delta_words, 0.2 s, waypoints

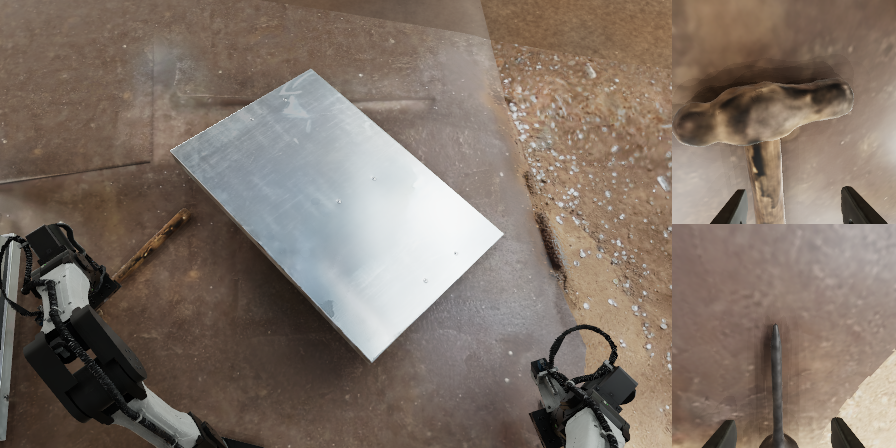R 417 1052 47, 17 98 -3, 95 -16 28, 54. L -500 1045 326, -20 95 23, -73 -30 62, 54. Camera 1081, 0 91 40, 100 0 0

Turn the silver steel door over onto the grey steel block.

R left 1 up 74 away 29 tipaway 10 tipright 3 open 1 L right 10 up 58 away 5 tipaway 1 cw 3 open 1
